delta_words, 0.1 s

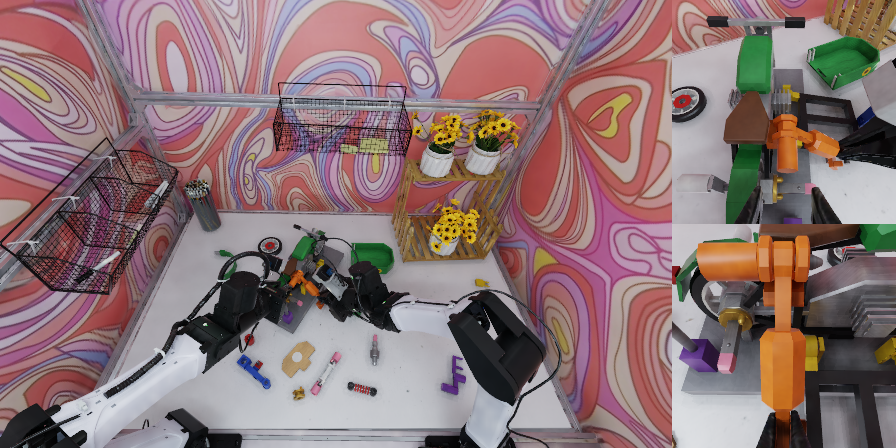R -21 737 431, -74 55 39, 47 1 89, 7. L -119 654 406, 40 50 77, 89 0 -46, 28. Camera 818, 2 72 70, 100 -2 0

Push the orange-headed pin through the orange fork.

R left 7 down 2 away 4 tipaway 3 cw 1 tipleft 6 close 7 L down 6 near 2 tipnear 1 cw 1 tipleft 1 open 2
